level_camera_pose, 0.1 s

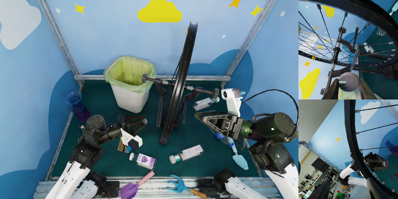R 176 379 230, -97 -17 16, -2 75 66, 58. L -11 528 296, 90 6 42, 8 94 -32, 31. Camera 870, 3 79 62, 100 -3 0
R544595307403483516498575566058 L497632324590506542508594468031

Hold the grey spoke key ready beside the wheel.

R538593304402485513501562579056 L501612315589471536535593489026
